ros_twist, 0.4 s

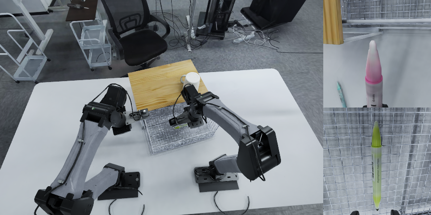R 240 -133 100, 18 3 -98, 96 22 18, 32. L 199 163 209, 33 -11 -94, -93 -21 -30, 12. Camera -127 26 854, 52 -2 -85, -7 -100 -1

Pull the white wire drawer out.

right_twist: {linear: {x: 0.049, y: 0.024, z: 0.142}, angular: {x: 0.89, y: -0.27, z: -0.54}}
right_gripper: {position: 0.092}
left_twist: {linear: {x: 0.014, y: 0.003, z: 0.009}, angular: {x: 0.04, y: -0.02, z: 0.17}}
left_gripper: {position: 0.000}
